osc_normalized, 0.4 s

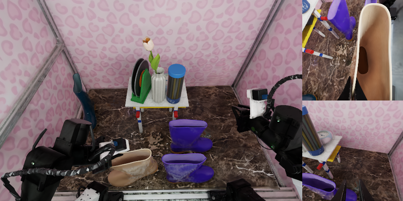R 229 -257 415, 92 19 -34, 20 -98 0, 21. L 95 177 341, 28 -64 -72, -96 -21 -19, 5. Camera -119 55 892, 64 1 -77, -1 -100 -2

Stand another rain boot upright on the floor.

[0.000, 0.000, 0.000, 0.000, 0.000, 0.000, 0.54, 0.109, -0.094, -0.241, 0.211, 0.157, -0.177, 1.00]
